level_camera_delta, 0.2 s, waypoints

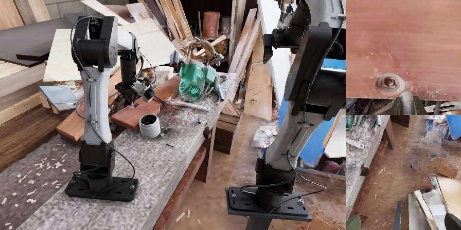R 323 229 643, 5 88 47, 100 -1 -9, 92. L -173 465 800, -5 100 5, -51 2 -86, 15. Camera 545, 0 55 83, 100 0 0

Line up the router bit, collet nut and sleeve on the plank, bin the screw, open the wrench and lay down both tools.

R500500500 L497509493497499501494
